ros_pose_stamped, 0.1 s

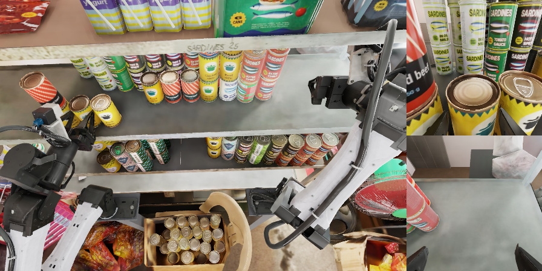R 191 -355 429, 83 1 -55, 0 -100 -3, 92. L 179 282 355, 99 -16 -4, -16 -99 1, 51. Camera -165 -45 839, 48 1 -88, -3 -100 -2
right_pose: {position: {x: 0.1908, y: -0.3550, z: 0.4285}, orientation: {x: -0.882, y: 0.007, z: -0.472, w: 0.011}}
right_gripper: {position: 0.0918}
left_pose: {position: {x: 0.1787, y: 0.2823, z: 0.3548}, orientation: {x: 0.718, y: -0.054, z: 0.691, w: 0.059}}
left_gripper: {position: 0.0512}

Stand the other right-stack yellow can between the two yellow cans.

left_pose: {position: {x: 0.1794, y: 0.2838, z: 0.3527}, orientation: {x: 0.719, y: -0.050, z: 0.691, w: 0.052}}
left_gripper: {position: 0.0397}
